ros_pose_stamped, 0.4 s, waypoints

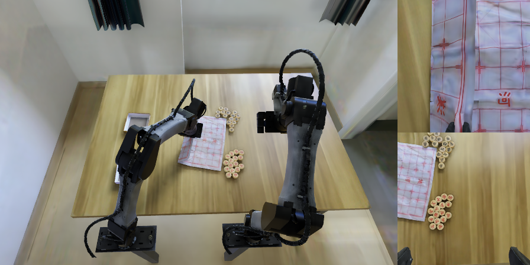R 281 -284 321, 48 -3 -88, -3 -100 2, 93. L 431 -15 62, 38 -9 -92, -22 -98 0, 8. Camera -157 -13 932, 56 -3 -83, -3 -100 2
right_pose: {position: {x: 0.2806, y: -0.2841, z: 0.3213}, orientation: {x: 0.969, y: -0.012, z: 0.248, w: 0.013}}
right_gripper: {position: 0.0932}
left_pose: {position: {x: 0.4312, y: -0.0148, z: 0.0624}, orientation: {x: 0.974, y: -0.109, z: 0.199, w: 0.022}}
left_gripper: {position: 0.0081}

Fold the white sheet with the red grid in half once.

right_pose: {position: {x: 0.2806, y: -0.2840, z: 0.3213}, orientation: {x: 0.969, y: -0.011, z: 0.248, w: 0.013}}
left_pose: {position: {x: 0.4431, y: 0.0562, z: 0.0770}, orientation: {x: 0.977, y: -0.084, z: 0.197, w: 0.015}}
left_gripper: {position: 0.0000}
